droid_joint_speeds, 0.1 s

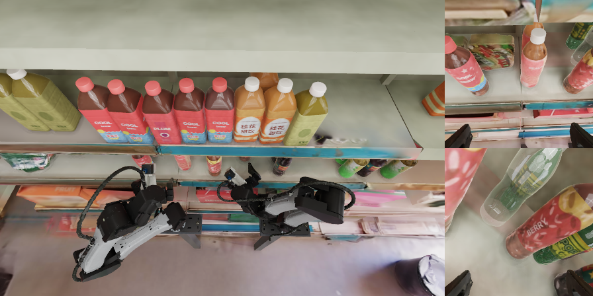R joints 72 77 9 36 61 -13, 215 -47 419, 96 12 -26, 26 -73 64, 92. L joints -53 9 53 -91 -41 -35, 106 270 560, 84 -3 -54, -2 -100 2, 93. Camera -185 31 1297, 51 1 -86, 2 -100 0

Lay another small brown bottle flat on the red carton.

[-0.17, 0.01, 0.02, 0.30, 0.00, 0.41, 0.00, 0.00, 0.00, 0.00, 0.00, 0.00, 0.00, 0.00]
